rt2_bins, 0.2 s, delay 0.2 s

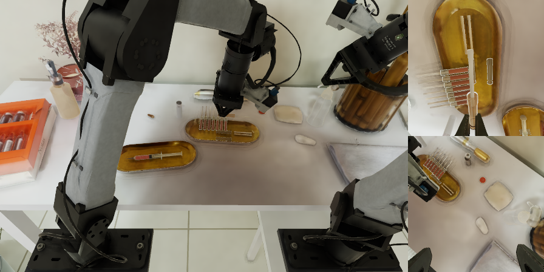R 278 -256 230, 42 36 -83, 65 -76 0, 91. L 315 -26 89, 14 9 -99, -98 14 -12, 7. Camera -182 46 486, 72 -4 -70, -2 -100 4

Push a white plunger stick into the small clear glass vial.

0 128 128 128 128 128 128 1 128 128 120 128 126 128 255
